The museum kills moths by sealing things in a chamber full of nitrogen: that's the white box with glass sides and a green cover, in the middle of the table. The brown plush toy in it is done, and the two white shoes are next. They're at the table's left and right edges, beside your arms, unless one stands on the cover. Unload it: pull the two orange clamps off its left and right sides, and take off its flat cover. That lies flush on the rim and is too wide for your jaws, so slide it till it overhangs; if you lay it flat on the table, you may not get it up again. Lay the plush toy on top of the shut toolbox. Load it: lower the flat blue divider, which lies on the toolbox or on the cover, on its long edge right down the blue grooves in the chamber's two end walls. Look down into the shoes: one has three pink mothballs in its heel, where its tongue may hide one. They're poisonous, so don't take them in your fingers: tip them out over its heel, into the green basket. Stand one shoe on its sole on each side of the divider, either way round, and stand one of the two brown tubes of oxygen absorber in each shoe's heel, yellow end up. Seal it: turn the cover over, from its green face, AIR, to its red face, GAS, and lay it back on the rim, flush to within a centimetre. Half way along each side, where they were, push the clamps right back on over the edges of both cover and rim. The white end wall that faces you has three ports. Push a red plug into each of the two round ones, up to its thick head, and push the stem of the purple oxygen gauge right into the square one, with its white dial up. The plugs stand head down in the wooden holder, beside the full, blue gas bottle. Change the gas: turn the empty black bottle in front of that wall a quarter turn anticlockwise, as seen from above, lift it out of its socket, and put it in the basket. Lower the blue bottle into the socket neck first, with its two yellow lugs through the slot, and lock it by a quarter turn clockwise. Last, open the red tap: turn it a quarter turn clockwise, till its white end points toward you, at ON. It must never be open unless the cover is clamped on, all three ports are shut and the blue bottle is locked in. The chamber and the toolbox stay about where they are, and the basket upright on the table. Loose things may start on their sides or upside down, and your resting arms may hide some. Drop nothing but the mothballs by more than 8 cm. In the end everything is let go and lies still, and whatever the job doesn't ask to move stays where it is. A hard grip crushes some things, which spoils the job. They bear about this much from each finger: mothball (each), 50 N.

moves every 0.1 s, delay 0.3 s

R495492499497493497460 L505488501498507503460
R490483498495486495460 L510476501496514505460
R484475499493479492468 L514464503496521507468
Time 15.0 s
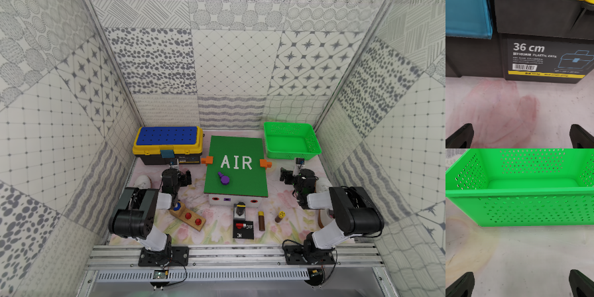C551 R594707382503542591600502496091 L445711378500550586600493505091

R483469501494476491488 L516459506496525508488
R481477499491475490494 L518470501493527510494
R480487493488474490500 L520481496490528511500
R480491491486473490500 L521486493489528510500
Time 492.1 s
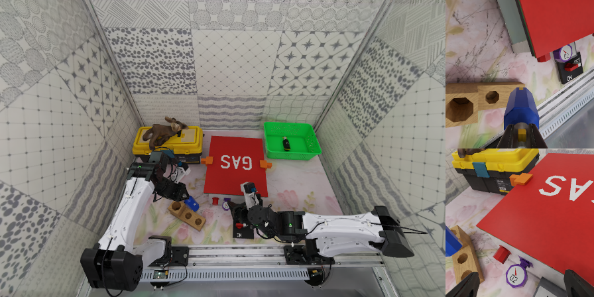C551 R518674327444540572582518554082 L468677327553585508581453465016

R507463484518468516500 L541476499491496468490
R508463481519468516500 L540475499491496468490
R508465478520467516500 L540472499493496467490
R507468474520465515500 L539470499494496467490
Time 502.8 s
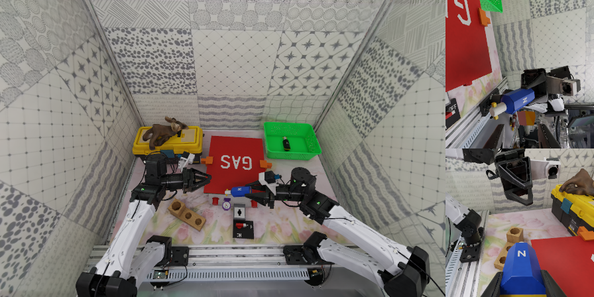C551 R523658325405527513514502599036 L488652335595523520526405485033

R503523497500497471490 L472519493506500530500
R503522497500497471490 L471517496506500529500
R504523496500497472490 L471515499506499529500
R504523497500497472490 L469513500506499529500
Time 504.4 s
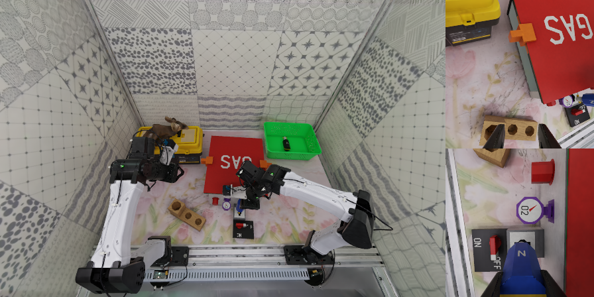C551 R522688324470595501507501600036 L458656344537580547592477467033

R500501497 L487498500505500512500
R500503497 L487498500505500512500
R500505496 L488499499504500512500
R501505496 L488500499504500511500
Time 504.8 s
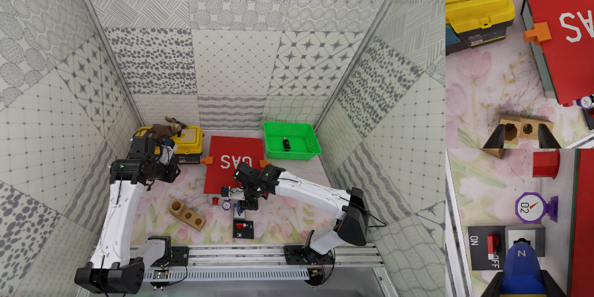C551 R522690325473596501507501600036 L454656345529581551594487467033

R501503496 L491500498503500508500
R500501496 L493500497502500506500
R500501496 L496502496500500504500
R501501495 L497503496499500503500
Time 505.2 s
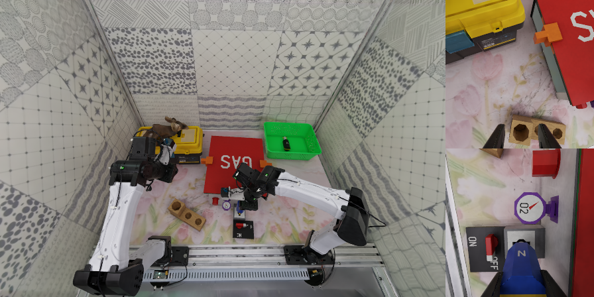C551 R522691325473596502507500600036 L452656346522581554594496467033

R501501496 L498503496
R502501497 L498503496
R502501498 L498503496
R502501498 L499502496
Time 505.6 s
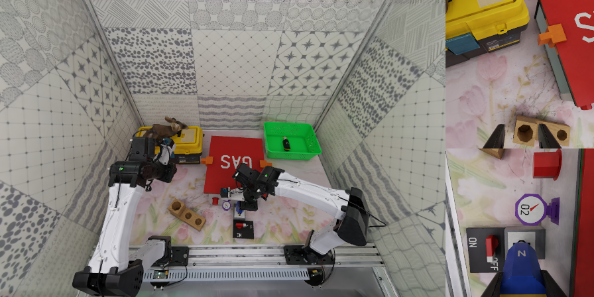C551 R522691324473596502506500600036 L451655346520581555595498468033

R502500499 L499503496
L500503497
L500504497
L500503498
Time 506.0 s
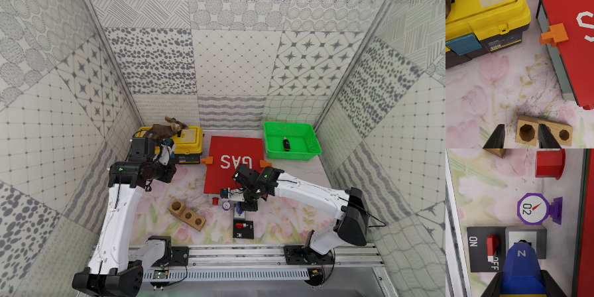C551 R522691324474597501505500600036 L451655346519581555595500468033

L500503499
L500502499
hold
hold
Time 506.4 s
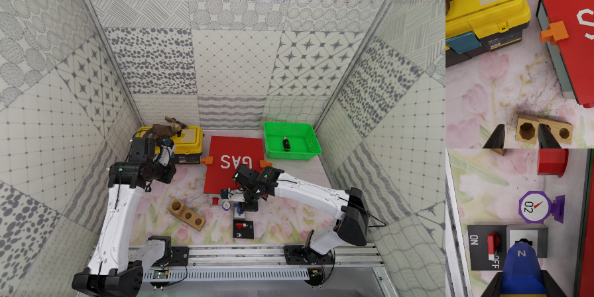C551 R522691324474597501505500600036 L450656346519582555595500468033

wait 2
R499501502
R499502504500502501490
R500502504
R499502503
R499502502
R499502502
R499502502
R499502502
R500502502
R500502501
hold
